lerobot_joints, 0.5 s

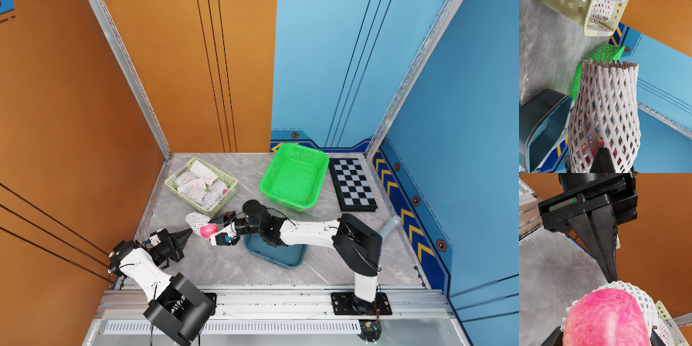R joints 62 109 70 26 -27 -52, 193 219 187, 0 97 -23, 71 16 69, 55. L joints 56 55 35 -78 74 -15, 192 298 180, 77 -57 -27, 44 18 88, 0. Camera -135 50 879, 65 0 -76, 0 -100 0
{"right_j1.pos": 61.8, "right_j2.pos": 109.4, "right_j3.pos": 70.3, "right_j4.pos": 25.6, "right_j5.pos": -27.4, "right_j6.pos": -51.9, "right_grip.pos": 56, "left_j1.pos": 56.0, "left_j2.pos": 55.0, "left_j3.pos": 34.6, "left_j4.pos": -78.2, "left_j5.pos": 74.3, "left_j6.pos": -15.4, "left_grip.pos": 0}

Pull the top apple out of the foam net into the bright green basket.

{"right_j1.pos": 61.6, "right_j2.pos": 109.5, "right_j3.pos": 70.9, "right_j4.pos": 25.2, "right_j5.pos": -28.3, "right_j6.pos": -52.1, "right_grip.pos": 15, "left_j1.pos": 60.0, "left_j2.pos": 59.8, "left_j3.pos": 35.7, "left_j4.pos": -87.9, "left_j5.pos": 72.7, "left_j6.pos": -0.9, "left_grip.pos": 70}
